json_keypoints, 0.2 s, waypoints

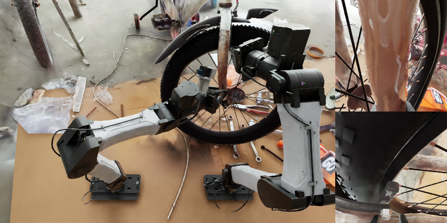R 289 -170 447, 86 27 -43, -34 -30 -89, 21. L 247 -162 311, 52 -84 -11, -75 -52 41, 26. Camera -176 40 843, 54 -2 -84, 0 -100 2
{"right": {"points": [185.7, -202.1, 498.5, 296.4, -163.4, 465.7, 282.2, -175.7, 429.2]}, "left": {"points": [184.5, -61.0, 324.4, 230.4, -174.1, 320.6, 264.5, -150.4, 301.7]}}

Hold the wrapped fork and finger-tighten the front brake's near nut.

{"right": {"points": [186.5, -201.8, 499.3, 298.1, -165.0, 467.7, 284.0, -177.0, 430.7]}, "left": {"points": [186.9, -60.4, 329.2, 237.6, -170.8, 326.8, 266.3, -150.6, 311.3]}}
